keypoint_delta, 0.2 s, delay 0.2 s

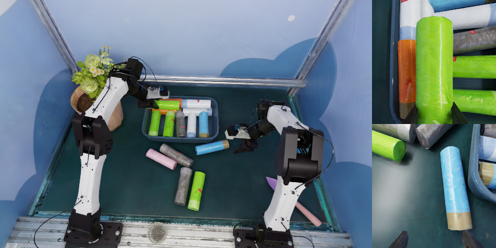R 193 780 429, -63 77 -10, -15 0 99, 62. L -138 737 619, 51 84 17, -5 23 -97, 34. Camera 870, -1 82 57, 100 1 0

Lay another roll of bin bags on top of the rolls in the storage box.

R478519518506501492497499500 L500519502501499512500499499
